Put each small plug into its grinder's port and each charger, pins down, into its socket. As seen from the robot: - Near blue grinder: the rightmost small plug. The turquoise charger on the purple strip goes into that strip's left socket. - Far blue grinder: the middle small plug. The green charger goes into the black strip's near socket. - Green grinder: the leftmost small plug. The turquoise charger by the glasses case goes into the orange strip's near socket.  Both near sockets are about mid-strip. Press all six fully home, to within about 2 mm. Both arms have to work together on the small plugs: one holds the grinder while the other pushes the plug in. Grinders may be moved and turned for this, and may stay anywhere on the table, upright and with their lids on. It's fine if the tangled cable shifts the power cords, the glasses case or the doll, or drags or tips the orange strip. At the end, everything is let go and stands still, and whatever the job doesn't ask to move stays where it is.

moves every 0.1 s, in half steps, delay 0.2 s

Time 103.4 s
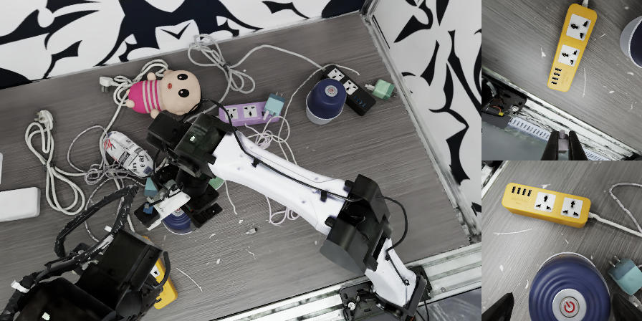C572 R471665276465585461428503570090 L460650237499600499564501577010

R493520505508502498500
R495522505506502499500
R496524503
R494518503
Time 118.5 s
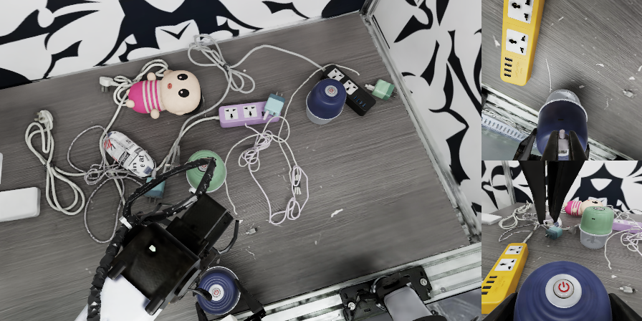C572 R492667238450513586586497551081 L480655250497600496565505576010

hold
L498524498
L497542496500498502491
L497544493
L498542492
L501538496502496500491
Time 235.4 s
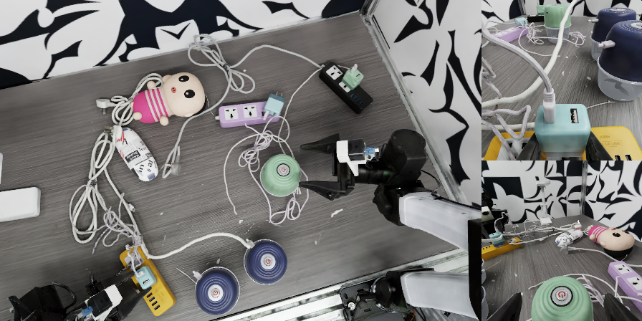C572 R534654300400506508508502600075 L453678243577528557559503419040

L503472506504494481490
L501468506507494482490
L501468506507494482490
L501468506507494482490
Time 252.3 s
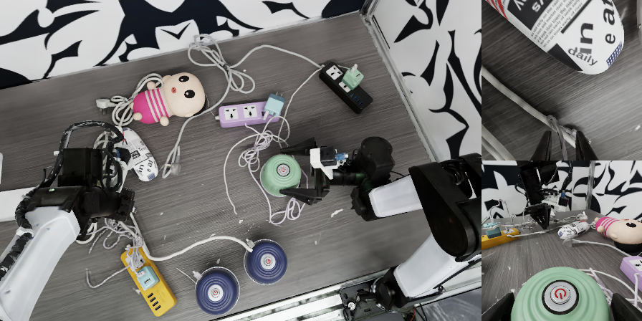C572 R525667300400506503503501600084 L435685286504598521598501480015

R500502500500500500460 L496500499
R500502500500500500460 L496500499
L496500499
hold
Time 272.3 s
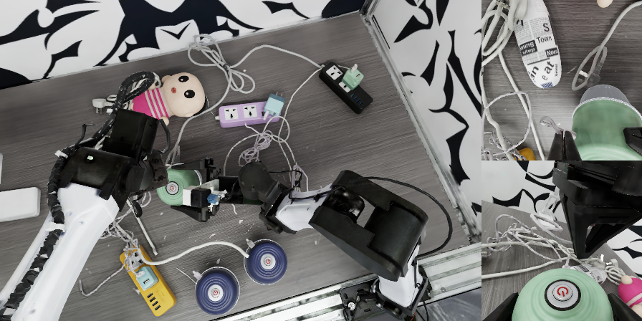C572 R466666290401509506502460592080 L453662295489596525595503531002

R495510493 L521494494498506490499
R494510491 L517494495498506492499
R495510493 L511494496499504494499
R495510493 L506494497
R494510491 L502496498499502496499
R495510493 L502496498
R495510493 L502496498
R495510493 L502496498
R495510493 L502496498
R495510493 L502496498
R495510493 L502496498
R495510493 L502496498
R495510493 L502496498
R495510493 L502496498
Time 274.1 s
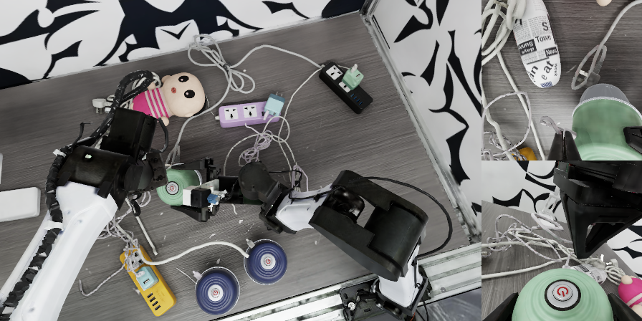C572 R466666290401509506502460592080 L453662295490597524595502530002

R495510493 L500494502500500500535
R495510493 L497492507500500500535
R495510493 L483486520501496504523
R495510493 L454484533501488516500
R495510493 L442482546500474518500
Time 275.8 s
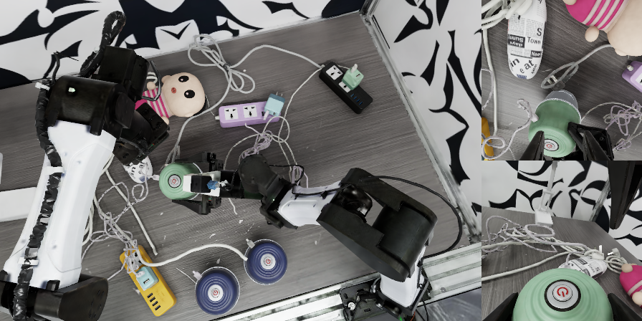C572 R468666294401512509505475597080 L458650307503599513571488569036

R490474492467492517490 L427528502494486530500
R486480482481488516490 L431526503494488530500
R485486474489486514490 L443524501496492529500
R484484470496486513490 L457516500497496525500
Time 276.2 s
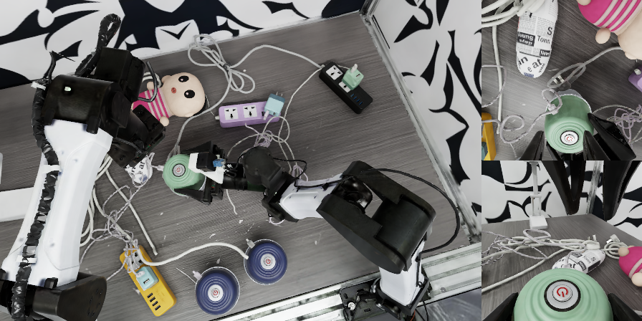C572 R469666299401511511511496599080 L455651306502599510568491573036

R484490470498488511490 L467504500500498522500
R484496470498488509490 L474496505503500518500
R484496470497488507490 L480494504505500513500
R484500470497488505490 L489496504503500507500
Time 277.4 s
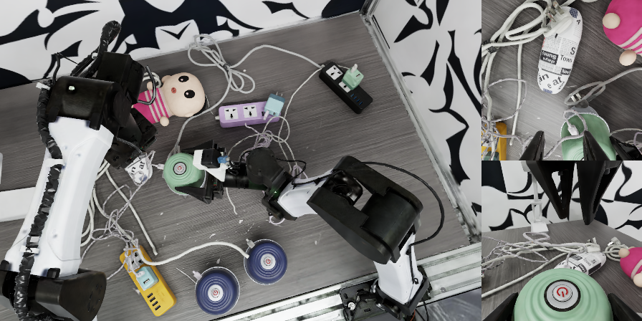C572 R469666300401506510510499600080 L449655306489599507567502575036

R486506470498490500490 L502492500
R486506470498490500490 L502492500
R486506470498490500490 L502492500
R486506470498490500490 L504492499
R486506470498490500490 L502492500
R486506470498490498490 L502494500
R486506470498490498490 L502496500
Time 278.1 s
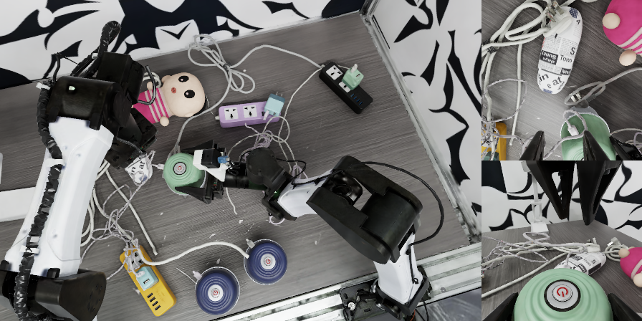C572 R469666300401505510510499600080 L449654306489599508567502575036

R486506470498490498490
R486506470498490498490
R486506470498490498490
R490502480498490498490
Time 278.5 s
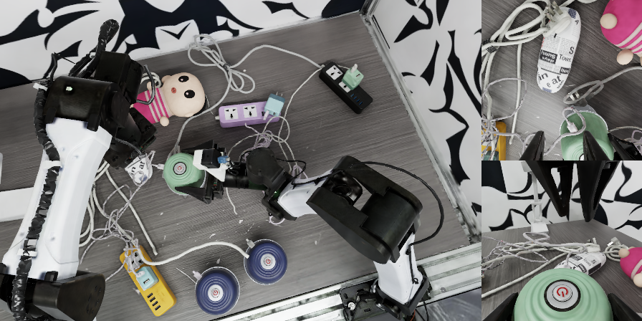C572 R469666300401505510510499600080 L449654306489599508567501575036

R493498485498490500490
R496496489498488498490
R496496491498488500490
R497496494498490500490
R499494496498492500490
R497500496500494500490
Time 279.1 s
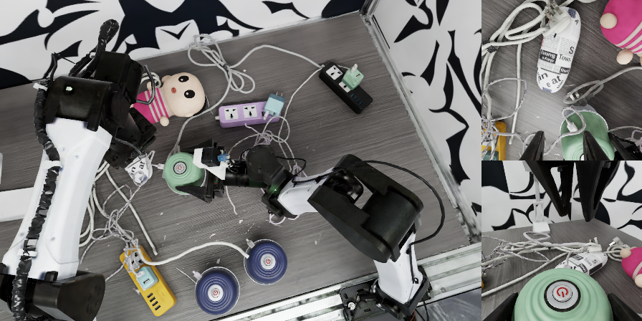C572 R469666300400506507507500600080 L449654306489599508567501575036

R498506498
R496506499
R495504497
R495504497
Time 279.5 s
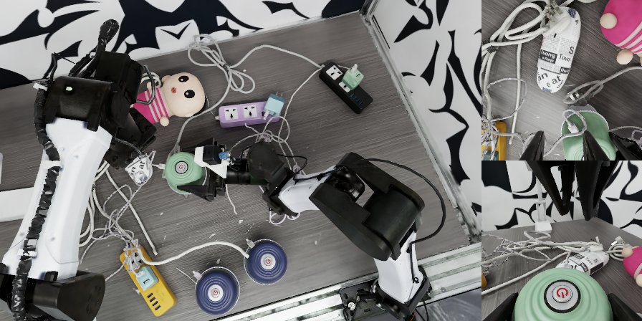C572 R470667301400506505505500600080 L449654306489599508567501575036

R495504497
R495504497
R495504497
R495504497
R495504497
R495504497
R495504497
R495504497
R495504497
R495504497
R493504497
R499500496500500500514 L486486492505512505500
R505496495500500500510 L473470485512524512500
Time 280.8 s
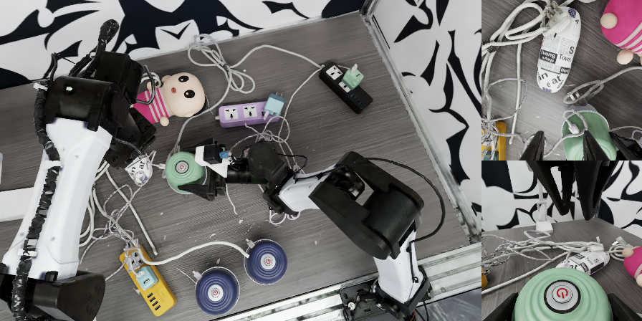C572 R470667301400506504504501600080 L449654306489599508567501575036

R524490495500500500510 L461452479520534517500
R535452493511498512500 L453432487530538519500
R551428488513496516500 L446428494534540520500
R561414488514496518500 L443436499532540520500
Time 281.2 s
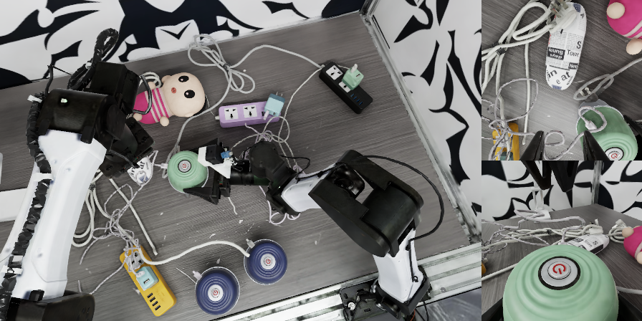C572 R473673301401514506506506600089 L447652301487599511574502567036

R556400493521490516500 L445444500529540523500
R540368496533482522500 L447448502529542523500
R511358492538478529500 L463462509522530518500
R504372497538472519500 L475472517517520513500
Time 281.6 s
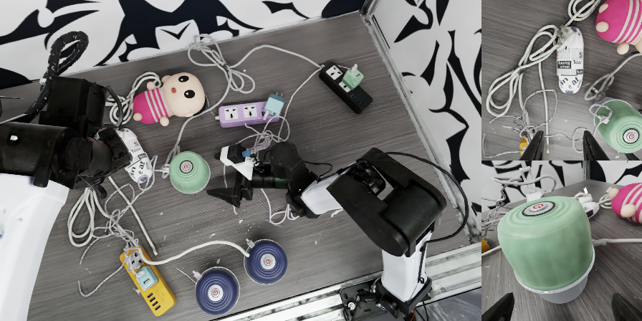C572 R487679302403525509513516598089 L439643297484595527585499552036

R502392500538464505500 L486482523512510510500
R505396513537458493500 L489494518507506507500
R505390527541456490500 L489496514505502505500
R505402524538452485500 L490496512505500505500
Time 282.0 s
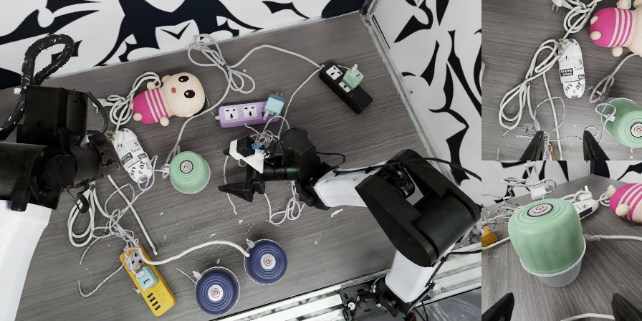C572 R493676304405531502507515599089 L437639297483592534590500543036

R509424513530450478500 L490494510
R512434508528450476500 L493496507
R516446509528450474500 L495498505
R518462511527452472500
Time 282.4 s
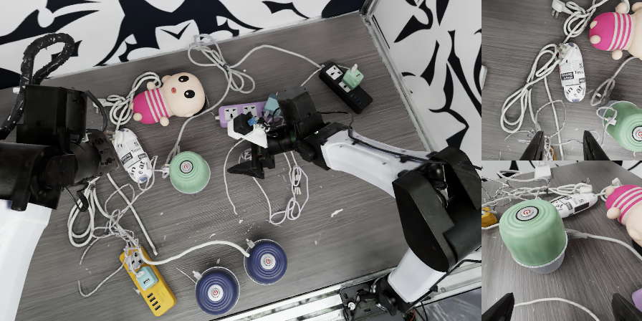C572 R497670313412547491494508599089 L436639298482592536591501542036

R520468517529454470500
R519464523533456471500
R518460531535458473500
R517460535537460472500
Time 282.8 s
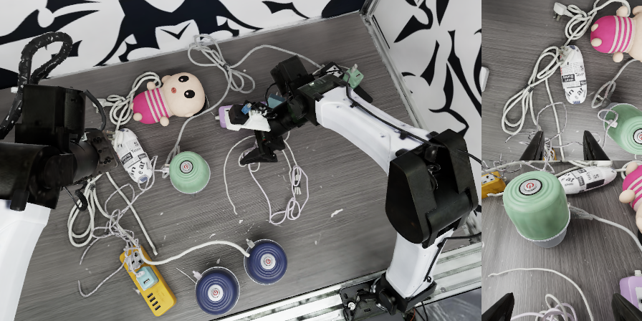C572 R502670317428565477476508597089 L435638298481591537591502542036

R516462542539460472500
R515464544542462474500
R513466548542462474500
R511466549544462475500
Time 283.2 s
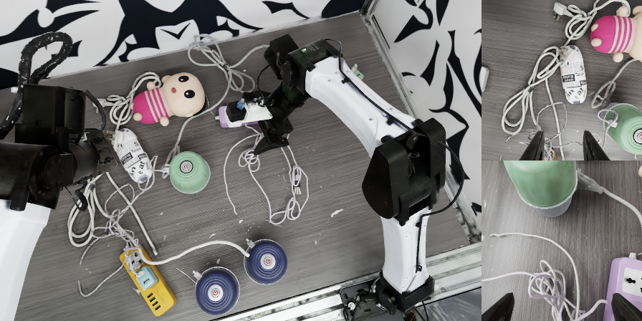C572 R508669322448581472461507592089 L435638298481591537591502542036

R508466553548462476500
R508468553551464478500
R505466556555466479500
R500466555555466479500
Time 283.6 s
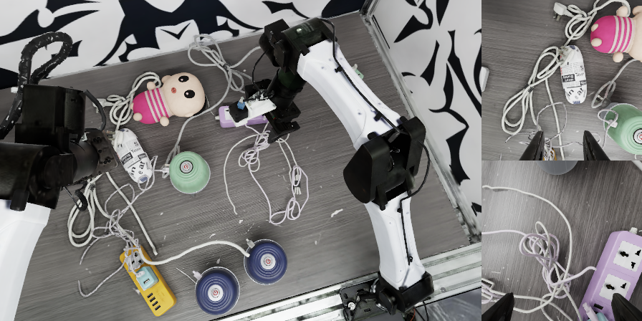C572 R514670328468591475450506586089 L435638298481591537591502542036

R497466558553464480500
R493466567555464481500
R491466571553464481500
R482466556543472490500
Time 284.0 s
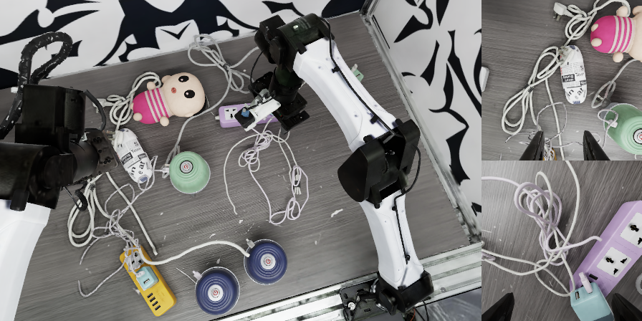C572 R522671334488598487438503578089 L435638298481591537591502542036

R477466558544472494500
R472464556542474496500
R470462557542474496500
R456454557542478506500
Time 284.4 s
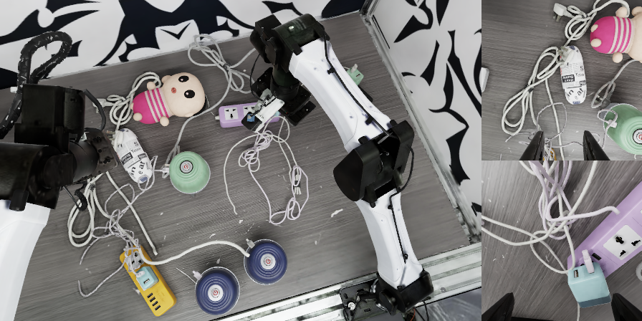C572 R527672339504600498429504570089 L435638298481591537591501542036

R452454558543480510500
R452456556541480512500
R452450558543480512500
R449438561547480513500
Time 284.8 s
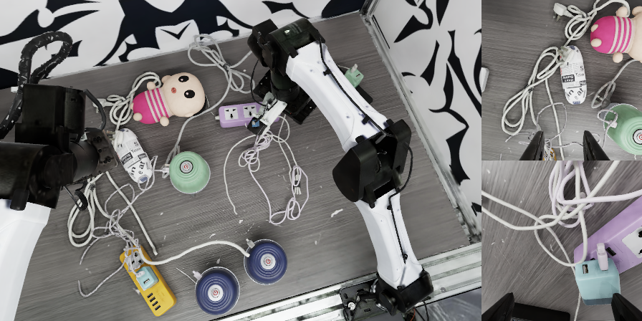C572 R531675341516599503423510563089 L435638298481591537591502542036

R451440564547482513500
R451440564547484513500
R451440561544488516500
R448440555538490519500
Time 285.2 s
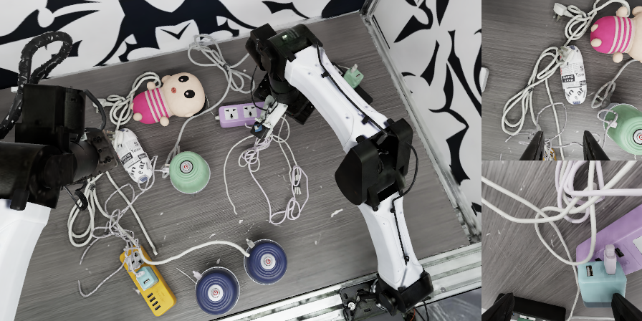C572 R532675342520598509420511559089 L435638298481591537591502542036

R444442549537492521500
R444442546535492522500
R443442544533492524500
R443440544533492524500
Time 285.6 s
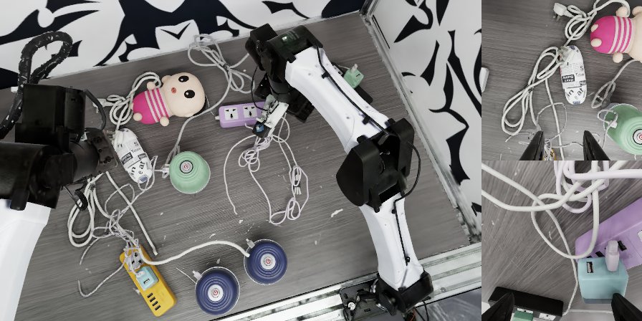C572 R533675344522597513419511557089 L435638298481591537591502542036

R445442541531492523500
R454446535526494519500
R465464529520496517500
R478480525512500512500
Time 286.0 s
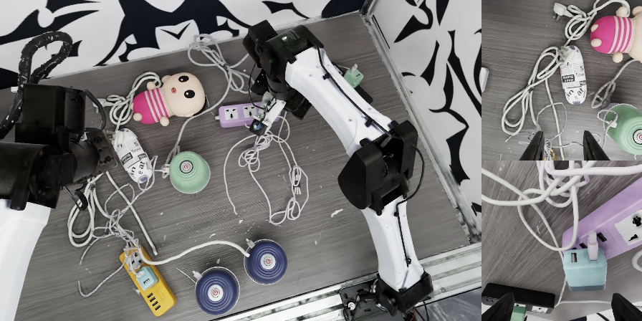C572 R529671346517596520417503556089 L435638298481591537591502542036

R485492519508500509500
R492498512505502505500
R497502507
hold
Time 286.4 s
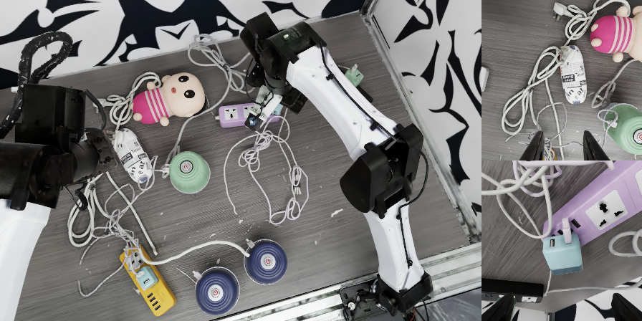C572 R526668349512595527416495554089 L435638298481591537591502542036

R504504497
R504504497
R504504497
R504504497
R504504497
R502504498
R502504498
R502504498
R502524498495496495471
R502540498495494493471
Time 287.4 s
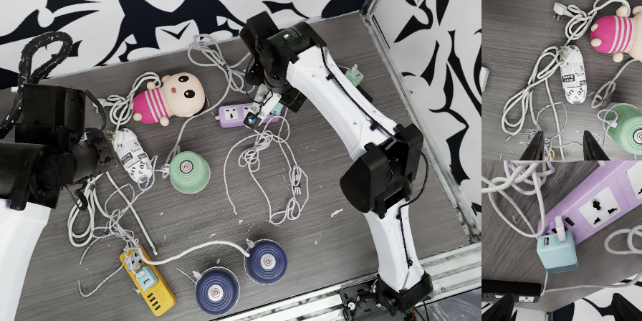C572 R525667350511595528416494555089 L435638298481591537591502542036

R500554500492492489484
R500560500492492489500
R497556505494492491500
R499556504494492491500
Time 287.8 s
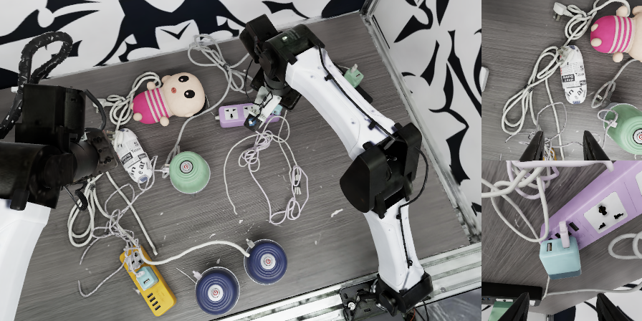C572 R526669349512596527416495554061 L435638298481591537591502542036

R498554502494492491500
R500556502494494491500
R500556502494494491500
R500556502496494491500
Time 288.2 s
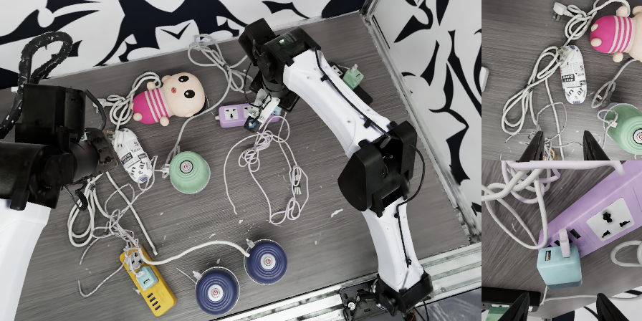C572 R526673350513596526415497553061 L435638298481591537591502542036

R500552502497494493500
R500546500497494493500
R498534502497494493500
R498528502497494494500
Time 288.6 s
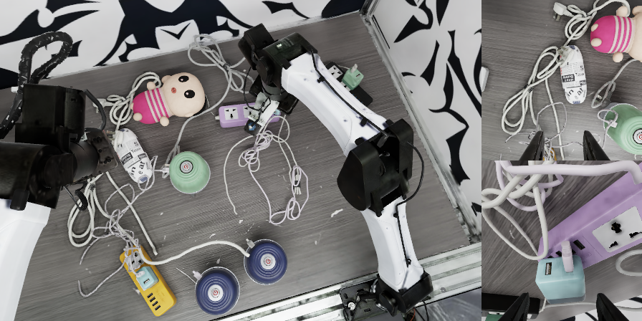C572 R526676350513596525415498553061 L435638298481591537591502542036

R498528502497494494500
R498528502497494493500
R498526502497496494500
R498516502
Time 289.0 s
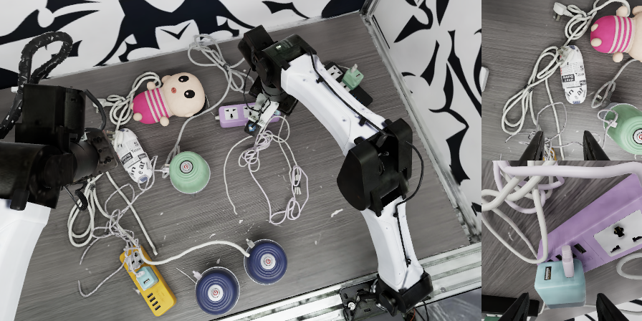C572 R526678350514596525415499552061 L435638298481591537591502542036

hold
R498490502
R498492502
R500494500
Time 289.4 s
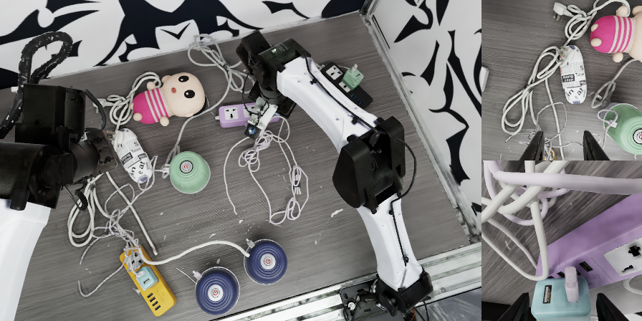C572 R526682350516596523414502551061 L435638298481591537591502542036

R498494500
R500494500
R500494500
R500494500
R500494500
R500494500
R500494500502500500460
R500496500502500500460
R500496500502500500460
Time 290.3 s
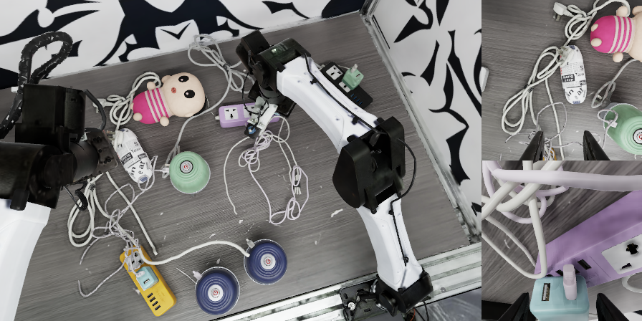C572 R526681350516596523414502550052 L435638298481591537591502542036

R500496500502500500460
R500496500500500500460
R500466500
R500438498500502502490
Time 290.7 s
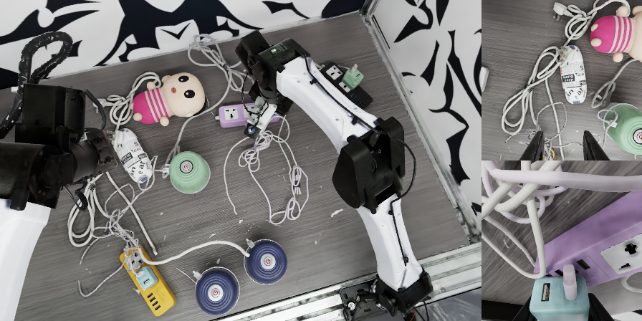C572 R526681350516596524414502550043 L435638298481591537591502542036

R497428496497510507490
R498444488491516508490
R497484476484526513490
R496524468477534517490
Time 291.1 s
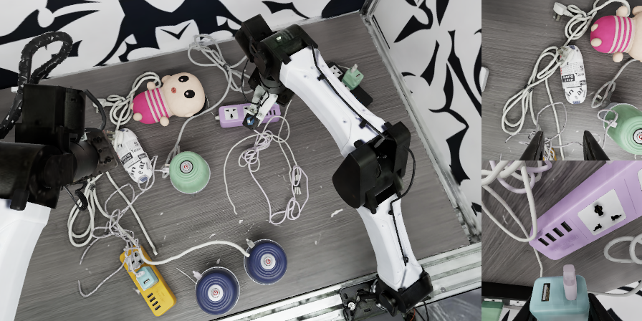C572 R524669353512595530414495551043 L435638298481591537591502542036

R497548464470540522490
R488544472473546528490
R482536481475548531490
R481528487478550533490
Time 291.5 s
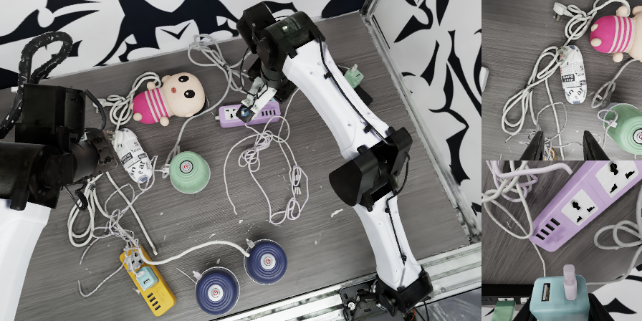C572 R522664350507597525423489562043 L435638298481591537591502542036

R482528489476550535490
R481528487474550536490
R479528486472550534490
R477518488472550536490
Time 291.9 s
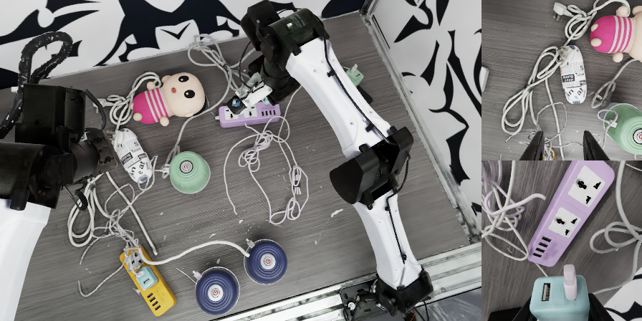C572 R519665348497598518440484578043 L435638298481591537591502542036

R473514489472550536490
R474512491470550536490
R472512491470550534490
R472512491470550532490
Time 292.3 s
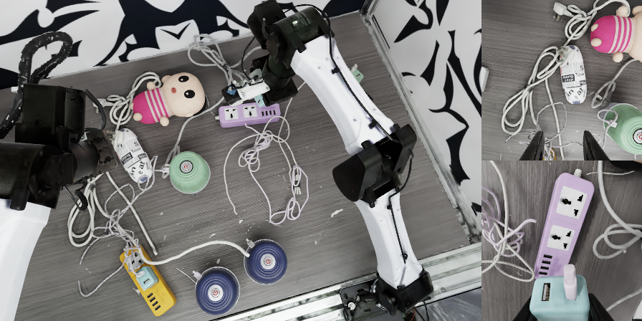C572 R517666346487599511458485590043 L435638298481591537591502542036

R470512492469550530490
R470512492471548530490
R472512493476550533490
R473506495483552536490
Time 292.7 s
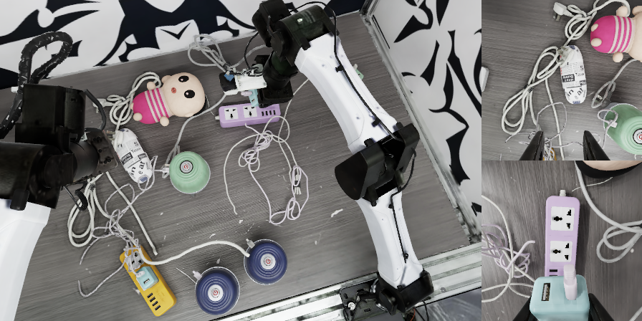C572 R514665345475597504484492598043 L435638298481591537591502542036

R468478504496552542490
R459454520511554545490
R454452527517554548490
R455462529517554548490
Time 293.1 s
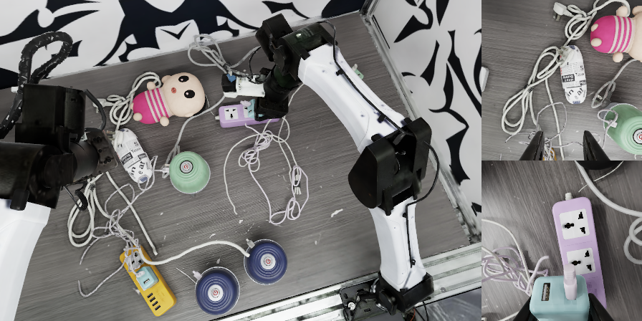C572 R513671339468595499508504600043 L435638298481591537591502542036

R453470530517552546490
R451470532519552545490
R448468528521550545490
R451464530525550544490
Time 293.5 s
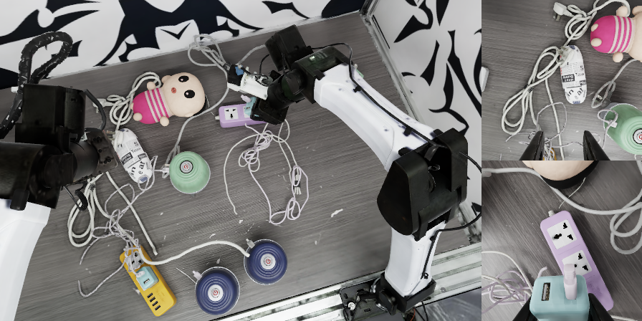C572 R511670339457589515533501594043 L435638298481591537591502542036

R456462535528552541490
R461464538532554539490
R463466538534554538490
R467466539536554538490
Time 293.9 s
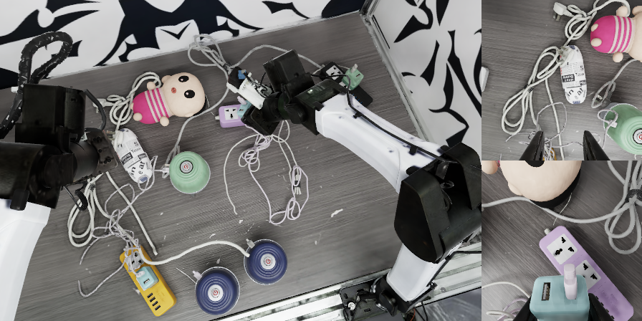C572 R507671337451581531554500584043 L435638298481591537591502542036

R469464541536554538490
R472460542538554537490
R473456540542556537490
R477456537542556537490
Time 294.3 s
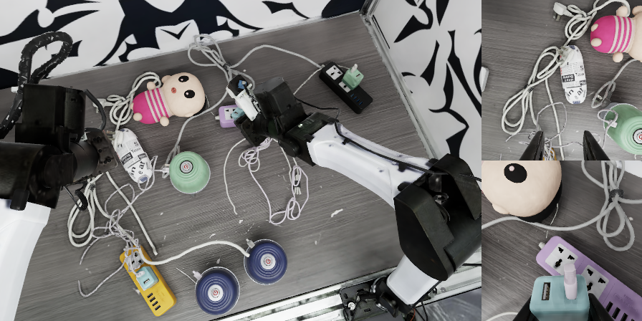C572 R504674337454573551572497570043 L435638298481591537591502542036

R480458534543556534490
R484462536545556532490
R490472534533544524490
R496490529530542521490
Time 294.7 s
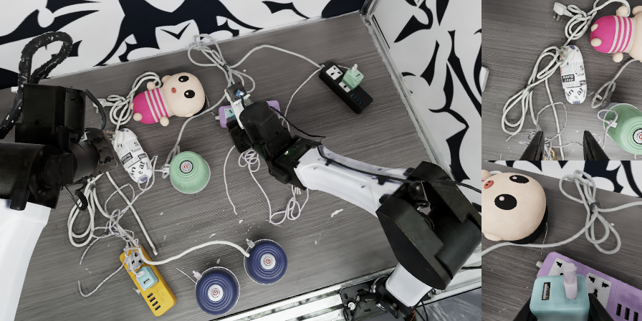C572 R500672337461559571586494551043 L435638298481591537591502542036

R501498524530544519490
R500498520526538517490
R496502513526540517490
R499500515528544519490
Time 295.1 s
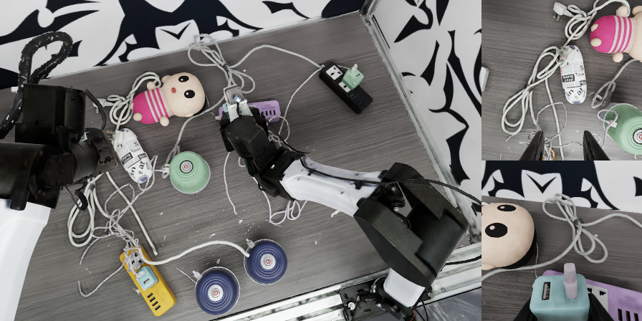C572 R498671339473546584594493534043 L435638298481591537591502542036

R500496518526538519490
R498490519522526518490
R502478522518518517490
R500476522513514516490
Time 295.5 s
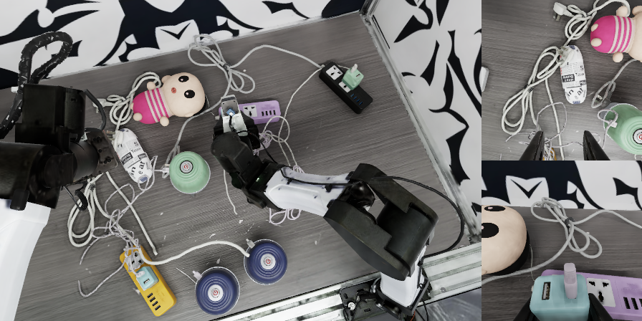C572 R497674338484539591597492521043 L435638298481591537591502542036

R498482519511510514490
R495488515509506513490
R496494511506504511490
R498500509503502507490
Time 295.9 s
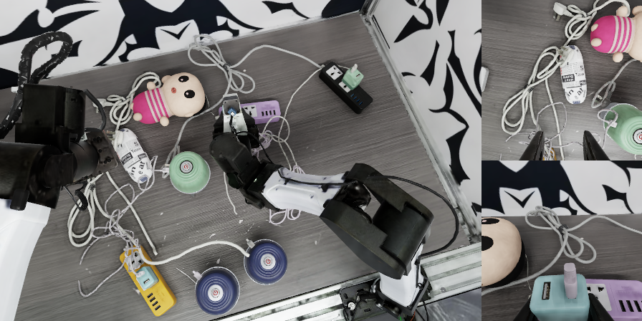C572 R498672339488533594599494514043 L435638298481591537591502542036

R499498506
R498496502
hold
hold
